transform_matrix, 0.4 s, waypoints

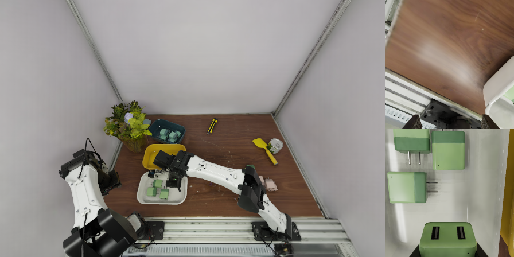R 199 173 95, 8 26 -96, 100 -4 7, 40. L 143 428 146, 1 1 -100, 56 -83 0, 54. Camera -49 58 799, 64 2 -77, 0 -100 -2
right matrix: 0.017 0.997 0.081 0.199 0.966 -0.037 0.256 0.173 0.258 0.074 -0.963 0.095; gripper: 0.040
left matrix: 0.830 0.558 0.013 0.143 0.558 -0.830 0.010 0.428 0.016 -0.001 -1.000 0.146; gripper: 0.054

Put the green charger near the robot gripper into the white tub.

right matrix: 0.011 0.996 0.094 0.203 0.957 -0.037 0.288 0.179 0.290 0.086 -0.953 0.038; gripper: 0.054
left matrix: 0.828 0.560 0.004 0.141 0.560 -0.828 0.003 0.425 0.005 0.000 -1.000 0.144; gripper: 0.055
